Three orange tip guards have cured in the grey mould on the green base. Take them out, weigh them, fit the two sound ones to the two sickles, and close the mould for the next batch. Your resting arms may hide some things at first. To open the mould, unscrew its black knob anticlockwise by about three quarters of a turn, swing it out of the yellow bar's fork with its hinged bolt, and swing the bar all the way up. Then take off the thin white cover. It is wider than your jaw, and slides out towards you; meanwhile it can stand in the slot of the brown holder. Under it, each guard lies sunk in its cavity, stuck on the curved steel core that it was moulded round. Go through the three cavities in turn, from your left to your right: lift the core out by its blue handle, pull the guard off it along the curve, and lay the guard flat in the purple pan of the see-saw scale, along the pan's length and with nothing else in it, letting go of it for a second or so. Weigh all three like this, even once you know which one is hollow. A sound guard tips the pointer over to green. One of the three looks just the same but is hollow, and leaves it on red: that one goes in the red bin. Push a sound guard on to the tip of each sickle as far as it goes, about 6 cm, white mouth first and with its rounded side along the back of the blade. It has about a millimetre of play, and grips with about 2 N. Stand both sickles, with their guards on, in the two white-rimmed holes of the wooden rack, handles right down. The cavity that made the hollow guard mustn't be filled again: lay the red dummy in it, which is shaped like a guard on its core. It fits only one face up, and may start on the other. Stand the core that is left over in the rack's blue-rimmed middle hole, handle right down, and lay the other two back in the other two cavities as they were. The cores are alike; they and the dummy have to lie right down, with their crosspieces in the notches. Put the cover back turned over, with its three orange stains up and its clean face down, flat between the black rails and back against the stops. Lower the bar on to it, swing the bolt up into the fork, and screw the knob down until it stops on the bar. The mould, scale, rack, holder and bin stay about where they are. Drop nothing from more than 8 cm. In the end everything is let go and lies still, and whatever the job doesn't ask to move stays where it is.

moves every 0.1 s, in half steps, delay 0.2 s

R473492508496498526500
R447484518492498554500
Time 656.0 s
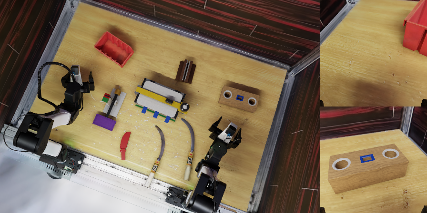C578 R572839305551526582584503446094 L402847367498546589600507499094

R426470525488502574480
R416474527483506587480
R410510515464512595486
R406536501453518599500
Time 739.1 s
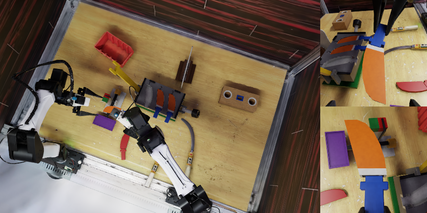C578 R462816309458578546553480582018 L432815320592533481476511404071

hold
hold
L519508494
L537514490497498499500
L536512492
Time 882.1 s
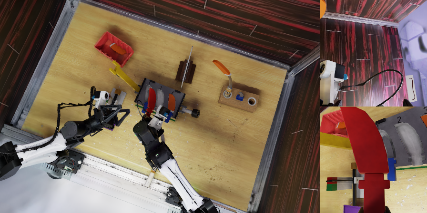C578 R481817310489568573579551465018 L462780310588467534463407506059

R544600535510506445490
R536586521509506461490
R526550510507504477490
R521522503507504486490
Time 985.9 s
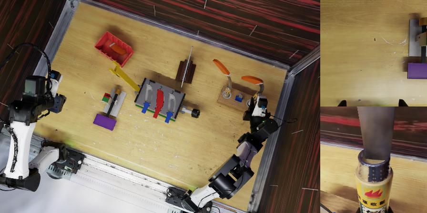C578 R598833332509531595600498491022 L394802327514591538594500465050

R499538498
R499548498496500506490
R498556496494500507490
R497562497493500508490
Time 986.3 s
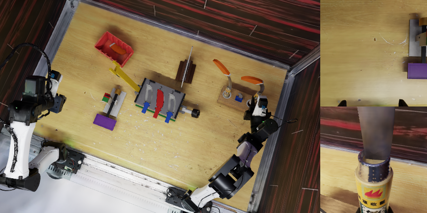C578 R599831333510528595599496491022 L394802327514591538594500465050

R496568495491500509490
R496570495491500509490
R495572494491500509490
R495568494491500509490
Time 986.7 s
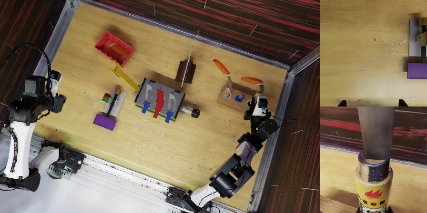C578 R599832333510527596599495491022 L394802327514591538594500465050

R493570494491500509490
R495570494492500510490
R493576494492500510490
R492578493490500511490
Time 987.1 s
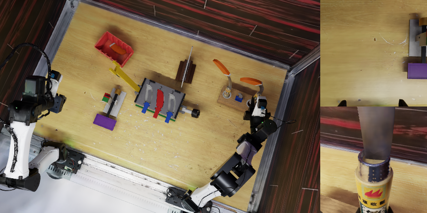C578 R599834333510527596599495491022 L394802327514591538594500465050

R491584491488500512490
R491590491485500516490
R491596489485502516490
R500500500500500500490
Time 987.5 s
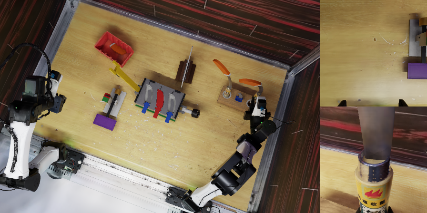C578 R599834334510523597599492491022 L394802327514591538594500465050

R500500500500500500490
hold
R500506500
R500506500
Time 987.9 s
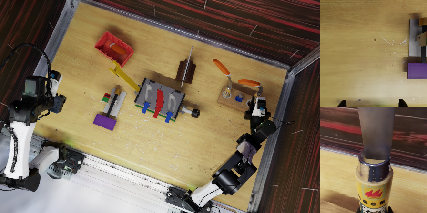C578 R600834334510522597599491492022 L394802327514591538594500465050

R497496497485500511490
R495484494474500521490
R494484492466500527490
R493494490462500528490
R491528489468500526490
R489558485471502524490
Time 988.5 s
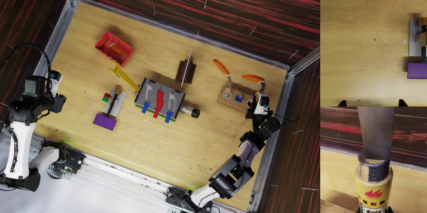C578 R600828334508529595600496493022 L394802327514591538594500465050

R489568485478502519490
R494552492485502511490
R498542495488502508490
R498538496490502507490
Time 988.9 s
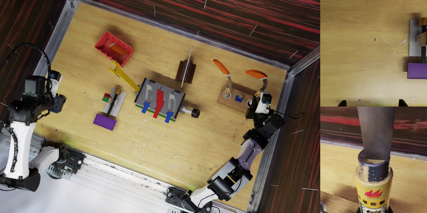C578 R599829333505538592600503493022 L394802327514591538594500465050

R498538496490502507490
R498536496492500506490
R499534498492500506490
R497532499494500505490
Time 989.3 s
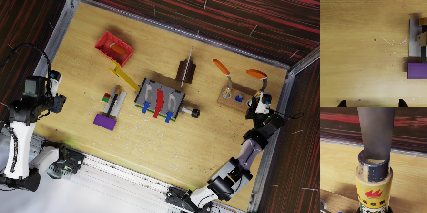C578 R599830333505540592600504492022 L394802327514591538594500465050

R499528498494500505490
R500522500
R498510501
hold
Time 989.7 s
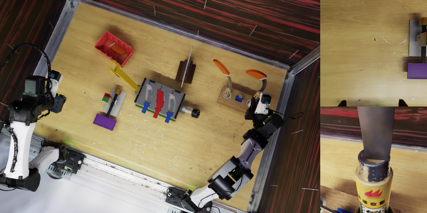C578 R598833332505542590600506492022 L394802327514591538594500465050

R501496502
R501494502
R501494502
R501494502
R501494502
R501496502
R501496502
R501494502
R501494502
R501496502
hold
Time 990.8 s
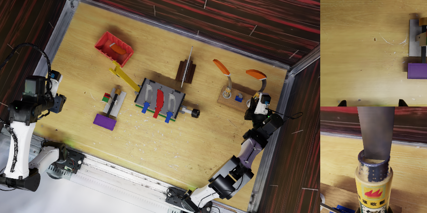C578 R598834332504544590599507492022 L394802327514591538594500465050

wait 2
R499504503
R499510503
R500516504
R502520504502500499490
R502520504
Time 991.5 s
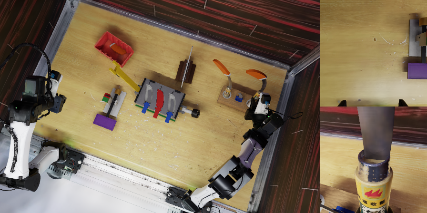C578 R599834332505543590599506492022 L394802327514591538594500465050

R500520500503500497490
R497524499505500496490
R495528498506500495490
R493534494507500497490
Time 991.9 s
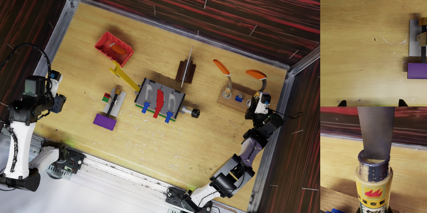C578 R600835333505541591600504492022 L394802327514591538594500465050

R491536491509502496490
R491534491510502493490
R492524493508500494490
R496522495507502497490
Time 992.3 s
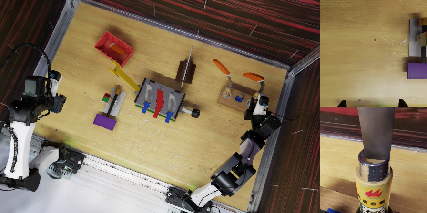C578 R599838333507537593600501493022 L394802327514591538594500465050

R494520496505500498490
R493526494
R500500500
R500500500500500500490
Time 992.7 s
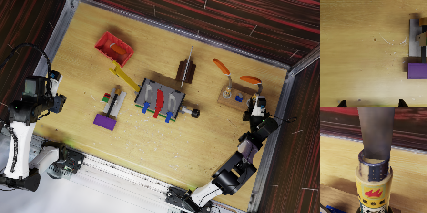C578 R599840333507534594600498493022 L394802327514591538594500465050

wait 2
R499510498
R497516497502500499490
R497518497
R497524497
R495530494
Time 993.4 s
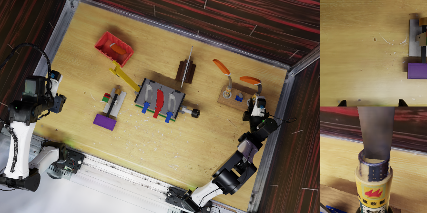C578 R599840333507533594600497493022 L394802327514591538594500465050

R495532494
R494536492
R493540490498502501490
R493540490
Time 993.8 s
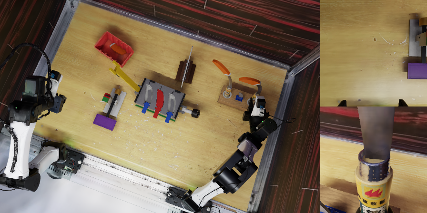C578 R599841334507531595600496494022 L394802327514591538594500465050

R493536490
R491528491
R492522493
R494520492
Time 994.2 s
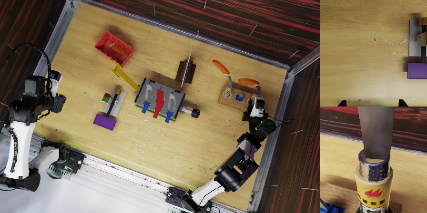C578 R599843334507530595600496494022 L394802327514591538594500465050

R497518493
R497518493
R497518493495502504490
R498518495495502504490
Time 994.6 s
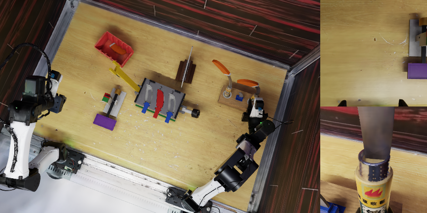C578 R599843333508529595600494494022 L394802327514591538594500465050

R498518495495502504490
R498516495495500504490
R498516496495500504490
R498516496496500506490
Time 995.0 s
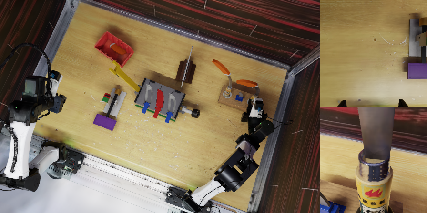C578 R599844333508529595600494493022 L394802327514591538594500465050

R498514496496500506490
R498514496495500504490
R497512497495500504490
R498512496495500504490
R497512497495500504490
R497512497
R498512496
R498510496
R498508496
R498508496
R498508496
R497508497
R498508496
R497504497499500503514
R497500497
R497494499499500503523
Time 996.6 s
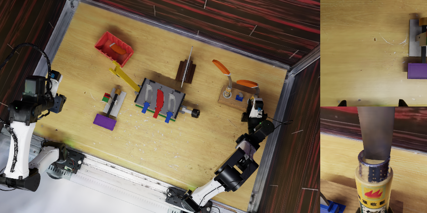C578 R599844333508530595600495493023 L394802327514591538594500465050

R507458510509500491511
R506440484511500491506
R507426457510502489500
R506422451512502488500
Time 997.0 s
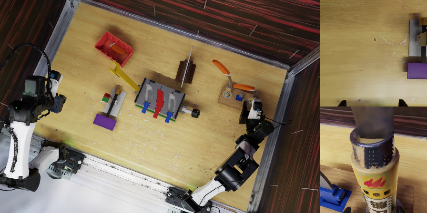C578 R597849331505536593600501494044 L394802327514591538594500465050

R492408453510500489500
R474394468511498486500
R448388491509496485500
R438382517508496483500
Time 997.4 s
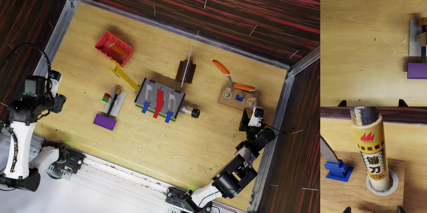C578 R595849321506542591599507490044 L394802327514591538594500465050

R435388536507498481500
R448406539510500482500
R451414533507504486500
R452414535505508487500
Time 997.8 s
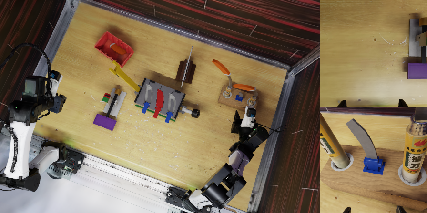C578 R583843319503549587599509492044 L394802327514591538594500465050

R442404542503508488500
R454400543511506486500
R460398547511510486505
R461394555509512487505
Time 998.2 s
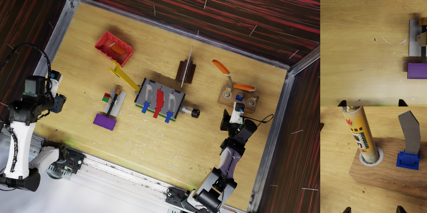C578 R570843320501560580599511491044 L394802327514591538594500465050

R452386564509512487500
R463382563518510485500
R465386564516512486500
R463394568512514488500
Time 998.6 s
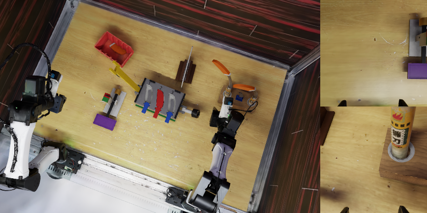C578 R559842323501570572599511488048 L394802327514591538594500465050

R449390581510514489500
R457400575516510491500
R463418574509514491500
R462430575505514491500
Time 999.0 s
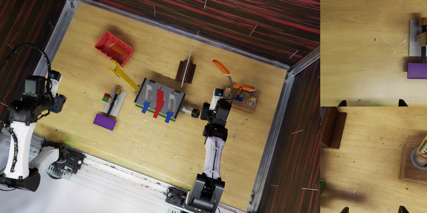C578 R549836328504576565599507486048 L394802327514591538594500465050

R453424590505516491500
R455420584512512492500
R456420582513512494500
R456424582511514495500
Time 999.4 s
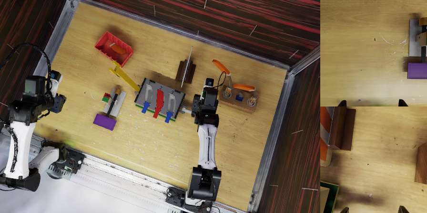C578 R540835334507583555598503482048 L394802327514591538594500465050

R447424592511514495500
R448428583514510496500
R457436575515510500500
R468440570514512502500
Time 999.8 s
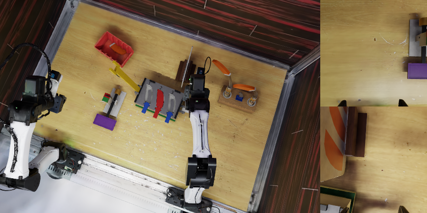C578 R532833342511588546598498479048 L394802327514591538594500465050

R471440572517512503500
R468442570519508502500
R469444562521506503500
R472444559523506503500
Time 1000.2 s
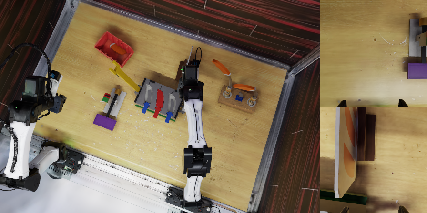C578 R528832347513591539597497475048 L394802327514591538594500465050

R477442561525504502500
R478442563528504503500
R476442564528504503500
R474442564528504503500
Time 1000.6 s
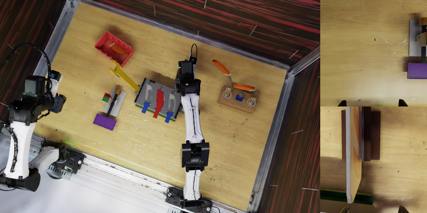C578 R525833349513593534596496474048 L394802327514591538594500465050

R475442562529502502500
R479444556529502502500
R486444551531502501500
R487440554534502502500
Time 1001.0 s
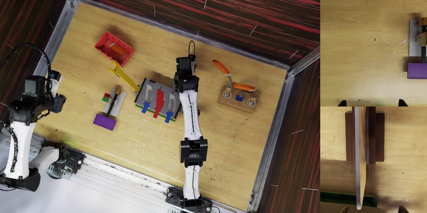C578 R523833351512594531596496473048 L394802327514591538594500465050

R487440559536502501500
R487440559536500501500
R488442556534500502500
R490448551529500502500
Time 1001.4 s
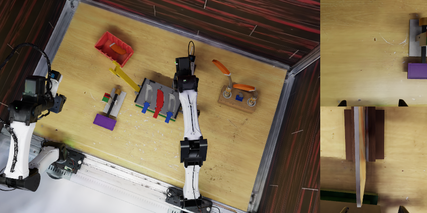C578 R523833351513594531596496472048 L394802327514591538594500465050

R496458539525500502500
R498468529518500501500
R499478518513500500500
R500484509507500501500
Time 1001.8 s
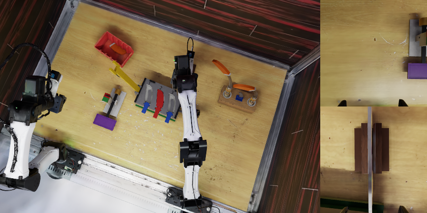C578 R522828356512591540596499472048 L394802327514591538594500465050

R500486504
R499490498
R499490498
R501492497
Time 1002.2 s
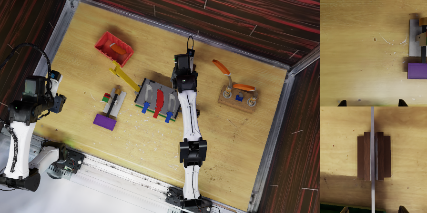C578 R522827358512589543596500472048 L394802327514591538594500465050

R499494498
hold
hold
R500504496
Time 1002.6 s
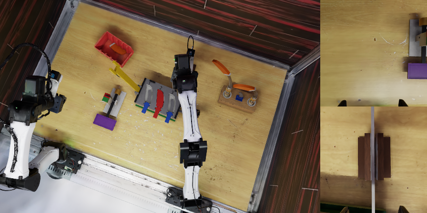C578 R522826358512589544596501472048 L394802327514591538594500465050

R500506496
R500506496
R500506496
R499506498
R499504498
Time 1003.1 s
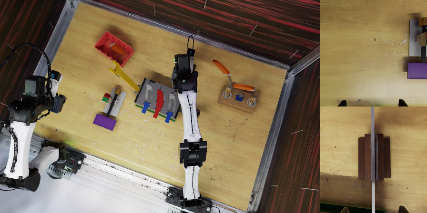C578 R522826358512589544596501472048 L394802327514591538594500465050

R499504498
R499504498
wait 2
R502524510499500498500
R503540516
R503548521498500496500
R504556523
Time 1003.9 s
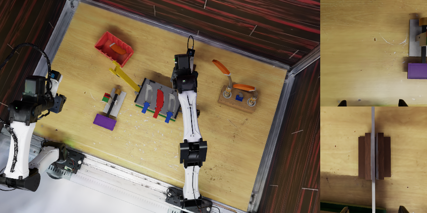C578 R522826358512589544596501472048 L394802327514591538594500465050

R505562526
R506570523496500495500
R507574521493500494500
R508570518493500494500
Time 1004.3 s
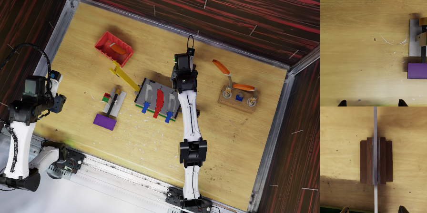C578 R521827360512588546596502472048 L394802327514591538594500465050

R510564517493500494500
R510560517495500494500
R512562517493500494500
R512562517493500494500
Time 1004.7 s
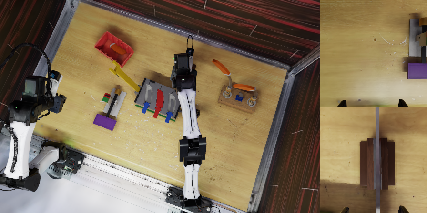C578 R521831361512588546596502472048 L394802327514591538594500465050

R512558512493500494500
R509550511495500494500
R509542511496500495500
R510542508496500495500
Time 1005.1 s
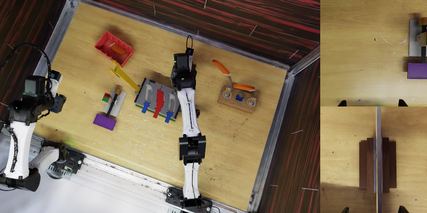C578 R521834362512588545596501472048 L394802327514591538594500465050

R510542507493500494500
R510544507493500494500
R509540505493500494500
R506526504
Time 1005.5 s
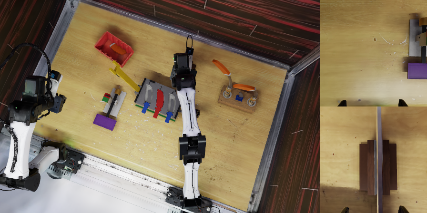C578 R522835363512588545596501472048 L394802327514591538594500465050

R503504503
R502492504
R501492502
R499492503
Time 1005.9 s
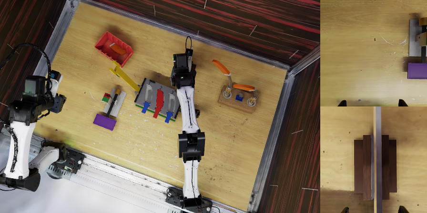C578 R522840363514589542596498472048 L394802327514591538594500465050

R500492500
R500492500
R500494500
R498494501
R498494501
R500494500
R500494500
R500494500
R498494501
R500496500
hold
R500502496
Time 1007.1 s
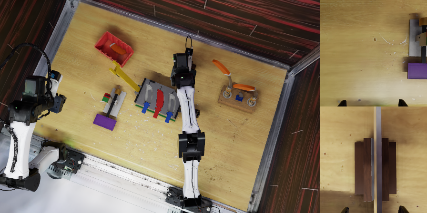C578 R522839364514589544596498472048 L394802327514591538594500465050

R500502496
R498502496498500501460
R499502498500500500460
R499502498500500500469
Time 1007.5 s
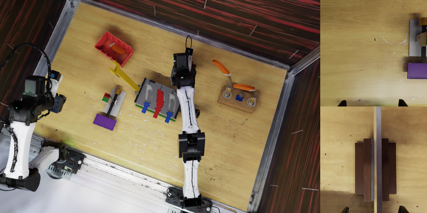C578 R522839364514589544596498472040 L394802327514591538594500465050

R499502498501500502490
hold
hold
hold
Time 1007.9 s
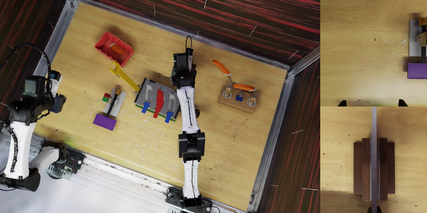C578 R523839364515589543596497472004 L394802327514591538594500465050

R495478494
R494454487
R490426474
R490400463
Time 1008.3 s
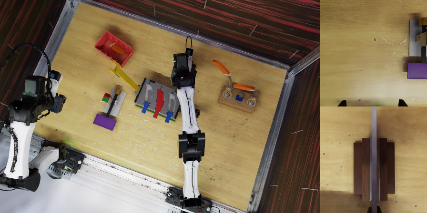C578 R523839363515589543596497472004 L394802327514591538594500465050

R494404472
R497412488511500499496
R496426502514502498496
R498438510514502498496
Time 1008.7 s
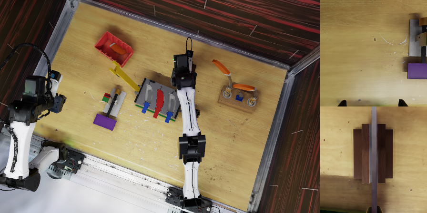C578 R522835358513592538596497473004 L394802327514591538594500465050

R499442512514502498496
R500440513514502498496
R500450513514502498496
R500464509510502498496
